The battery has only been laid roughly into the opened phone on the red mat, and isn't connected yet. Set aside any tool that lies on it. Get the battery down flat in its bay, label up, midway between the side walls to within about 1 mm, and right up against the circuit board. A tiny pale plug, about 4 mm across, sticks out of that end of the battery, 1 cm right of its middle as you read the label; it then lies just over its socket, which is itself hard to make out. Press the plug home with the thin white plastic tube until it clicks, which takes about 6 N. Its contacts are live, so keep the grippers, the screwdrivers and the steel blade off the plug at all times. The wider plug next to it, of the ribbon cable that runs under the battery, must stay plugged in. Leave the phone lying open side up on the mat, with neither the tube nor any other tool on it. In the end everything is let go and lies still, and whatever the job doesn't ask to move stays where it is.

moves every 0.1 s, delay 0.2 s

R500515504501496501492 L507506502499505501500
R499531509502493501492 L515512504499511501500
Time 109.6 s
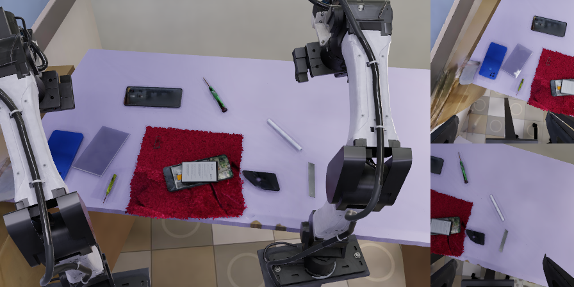C552 R551674430492589544598499519092 L416671405489587548598502519092

R497554513503487502481 L526521506498519503500
R496566514504482503484 L534525506498526504500
R495574512504479504478 L539526505498530505495
R492575513504476504485 L540526505498531505495
R491571512504476504480 L540527505498532504495
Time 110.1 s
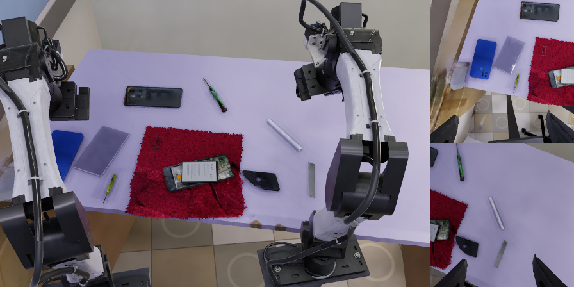C552 R551695436487588546595499530065 L423681408496590544600504501091

R491570513504477504486 L540527505498532503500
R492561510503480504486 L541528506498532503500
R492550507502482504492 L542529506498532503500
R493532506502486504493 L542531507497532503500
R495522505502490503500 L541533506495532503500
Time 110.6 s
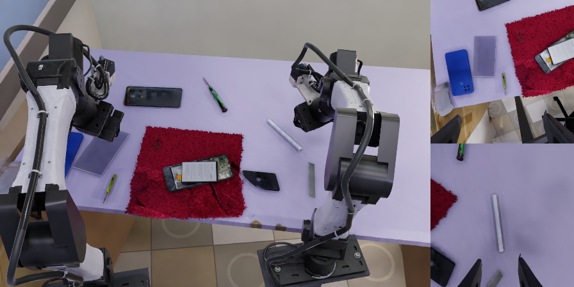C552 R549726442473585544585500553035 L439694410508592538592508462086

R496510503503494503500 L541533506495532503494
R497503502502496503500 L541533506496533502494
R498500501501498503500 L541533506496533502495
R499499502 L541533505496533502500
R499499502 L541533505495533502500
